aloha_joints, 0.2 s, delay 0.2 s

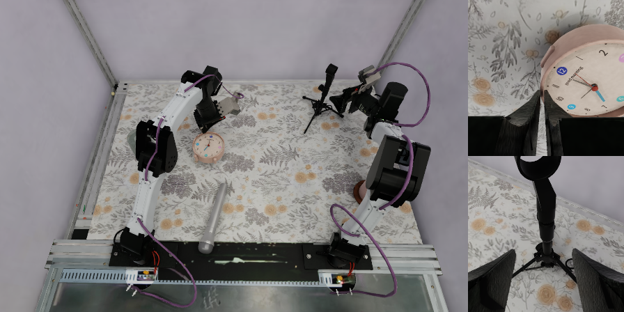R joints -19 108 69 26 -52 -10, 514 -347 187, 83 54 -13, 55 -84 -1, 59. L joints -22 138 133 -78 7 48, 436 130 82, 6 -16 -99, -94 -33 0, 3. Camera -183 -4 945, 51 3 -86, 2 -100 -2
[-0.392, 2.407, 2.317, -1.366, 0.129, 0.832, 0.04, -0.336, 1.877, 1.200, 0.451, -0.902, -0.168, 0.70]

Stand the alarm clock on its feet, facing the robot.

[-0.394, 2.408, 2.354, -1.397, 0.138, 0.822, 0.00, -0.321, 1.893, 1.227, 0.474, -0.863, -0.147, 0.71]
